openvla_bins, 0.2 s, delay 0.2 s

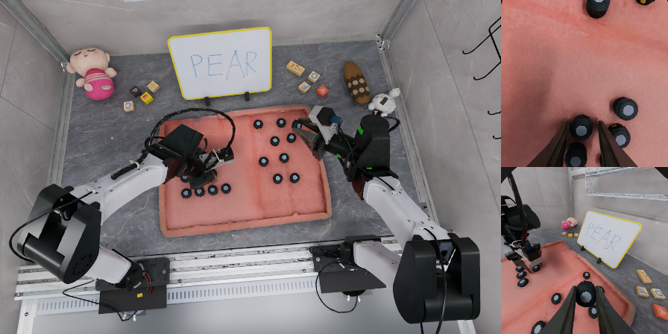R 126 -106 710, -80 -46 39, 56 -81 20, 28. L -118 19 833, 37 18 91, 34 89 -31, 42. Camera 827, 0 -30 -95

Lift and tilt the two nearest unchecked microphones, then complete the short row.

87 145 141 110 158 93 48 106 134 120 124 129 119 116
